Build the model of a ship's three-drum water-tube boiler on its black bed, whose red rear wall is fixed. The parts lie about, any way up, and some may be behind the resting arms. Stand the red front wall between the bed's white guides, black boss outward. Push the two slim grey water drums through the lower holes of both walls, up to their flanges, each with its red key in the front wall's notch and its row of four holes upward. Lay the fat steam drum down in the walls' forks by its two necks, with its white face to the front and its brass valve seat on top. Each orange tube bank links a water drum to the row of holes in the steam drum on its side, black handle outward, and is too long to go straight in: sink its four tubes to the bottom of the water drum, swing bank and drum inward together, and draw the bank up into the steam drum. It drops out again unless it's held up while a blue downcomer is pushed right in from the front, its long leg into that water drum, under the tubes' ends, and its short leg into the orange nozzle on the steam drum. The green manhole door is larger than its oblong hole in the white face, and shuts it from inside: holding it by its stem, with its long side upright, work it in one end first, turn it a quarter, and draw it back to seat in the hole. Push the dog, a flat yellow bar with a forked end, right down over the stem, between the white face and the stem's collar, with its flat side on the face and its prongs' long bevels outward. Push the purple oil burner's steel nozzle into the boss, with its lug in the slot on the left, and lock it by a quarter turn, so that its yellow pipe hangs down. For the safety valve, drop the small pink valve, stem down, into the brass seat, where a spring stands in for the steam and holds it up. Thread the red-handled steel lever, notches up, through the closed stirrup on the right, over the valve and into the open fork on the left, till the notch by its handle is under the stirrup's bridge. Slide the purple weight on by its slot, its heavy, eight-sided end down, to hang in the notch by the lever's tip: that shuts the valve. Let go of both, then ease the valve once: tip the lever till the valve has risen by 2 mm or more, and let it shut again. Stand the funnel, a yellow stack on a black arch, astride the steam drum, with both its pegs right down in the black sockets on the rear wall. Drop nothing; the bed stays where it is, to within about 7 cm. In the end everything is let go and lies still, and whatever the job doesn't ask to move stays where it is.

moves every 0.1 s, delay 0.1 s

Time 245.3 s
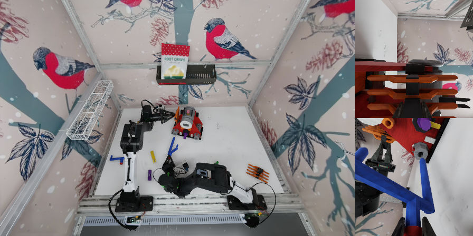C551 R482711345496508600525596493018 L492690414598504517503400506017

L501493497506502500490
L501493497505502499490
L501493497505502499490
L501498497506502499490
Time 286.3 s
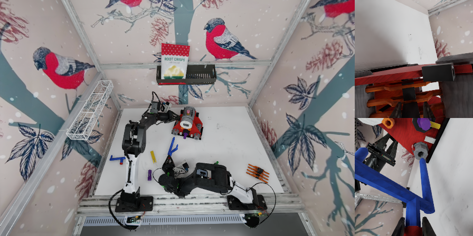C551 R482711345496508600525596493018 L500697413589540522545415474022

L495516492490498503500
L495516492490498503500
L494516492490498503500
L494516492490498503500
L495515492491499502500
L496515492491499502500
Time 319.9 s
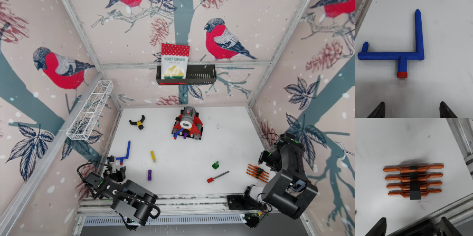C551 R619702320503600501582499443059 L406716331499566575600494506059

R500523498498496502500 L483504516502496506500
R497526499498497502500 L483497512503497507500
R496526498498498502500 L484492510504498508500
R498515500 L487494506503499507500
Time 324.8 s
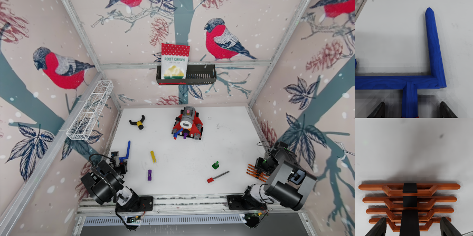C551 R620721319501600501585499448059 L402727345496564577600498507059

R496502499 L499502499
R497501499 L499502499
R497501499 L499502499
R498501500 L499502499
R498501500 L499502500
R498501500 L499502500
L499502499
L499502499
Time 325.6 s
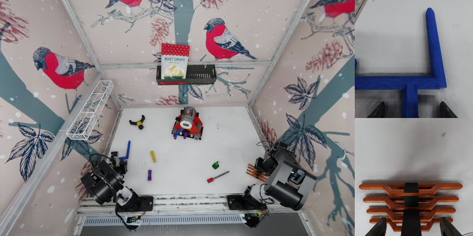C551 R620721319501600501585500448059 L402727345495564577600498508059

L499502499
L500502499
L500502499
L500502499
L499502499
L499502499
L499502499
L500502499
L500502499
L500502499
R500500499500500501460 L499502499499499499460
R500500499500500501460 L499502499499499499460
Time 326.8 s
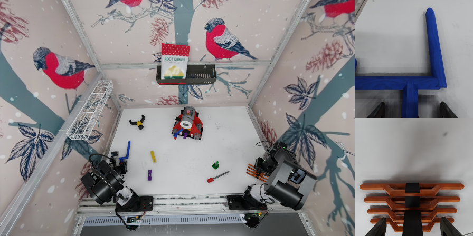C551 R620721319500600501585500447050 L402727345495564577600498508050

R500500499500500501466 L500502500499500499467
R500499499500500500487 L502502500499500499488
R501499499500500500490 L502502500499500499491
R500499500500500500490 L502502499499500499491
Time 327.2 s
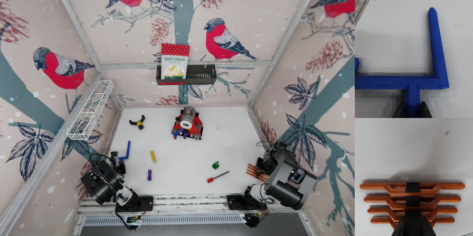C551 R619721319500600501585500447018 L401727345494564577600498509017

R501499500500500500490 L502502499499500499491
L502502499
L502502499
L502502499
L502502499
L502502499
L502502499
L502502499
L501502499
R500492500 L501495499
R500485500 L502489499
R496481506504501500490 L502483499
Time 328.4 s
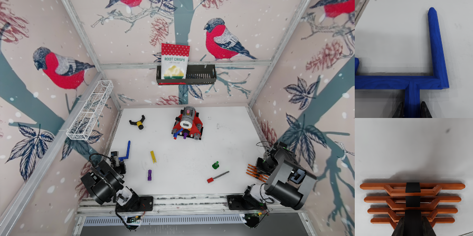C551 R619721319499600499585501448018 L401727345494564576600498509017

R492480513508502499490 L500479500
R478474526517506501490 L502477502
R466468538524509504490 L506477503
R454461550531511509490 L518474502503501501490
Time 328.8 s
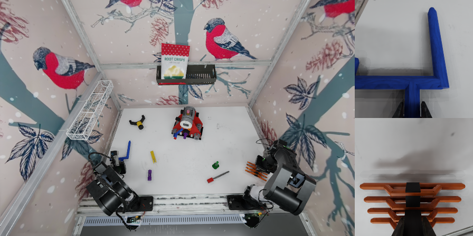C551 R615715322498600507585505447018 L403723343495567574599496510017

R448458556535513514490 L527470501503501501490
R443458561535512521490 L538467497
R442459565536511526490 L546470492
R441461567534507531490 L548478488498497496490
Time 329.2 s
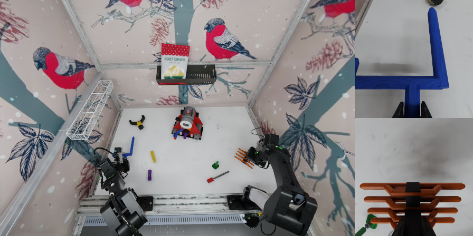C551 R599704337488592537579531448018 L413712344496562578600501505017

R440460569533504533490 L545484486496494495490
R439457573531499536490 L536487487495492495490
R438455575530495538490 L528483490497490497490
R437455575527489539490 L520477494500488499490
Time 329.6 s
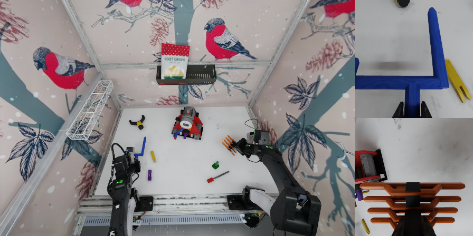C551 R580697355464573558563565458018 L432708340503565576600498498017

R435453573526484540490 L518473498503488500490
R433450572524479539490 L516473500506489503490
R432443572524475538490 L513473502508489505490
R437439567523472534490 L513475503508490509490
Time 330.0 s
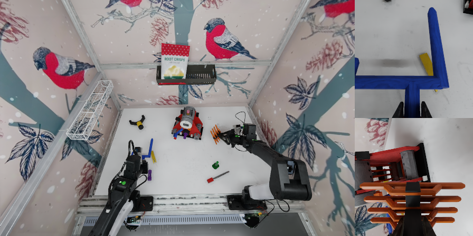C551 R562696374433548557538588470018 L444705337503569573600500497017

R441440557522471531490 L514474505509491511490
R452448541518473525490 L520473506511493514490
R459457529514475519490 L525471506512494515490
R471467516512480513490 L533472505513495517490
